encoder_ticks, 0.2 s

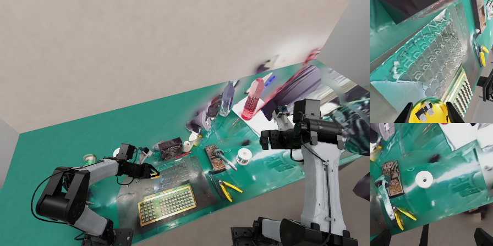R joints -13 76 98 -84 -7 -12, 273 -353 317, 48 0 -87, 1 -100 0, 95. L joints -11 92 40 -18 44 -8, 265 139 54, 11 -72 -68, -24 -69 69, 39. Camera -103 -30 876, 65 2 -76, 0 -100 -2
1900,2912,3160,1097,1973,1909,95,1921,3091,2502,1838,2544,1953,39

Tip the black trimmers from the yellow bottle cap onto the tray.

1900,2912,3160,1097,1973,1909,95,1837,3064,2535,1844,2406,1545,35
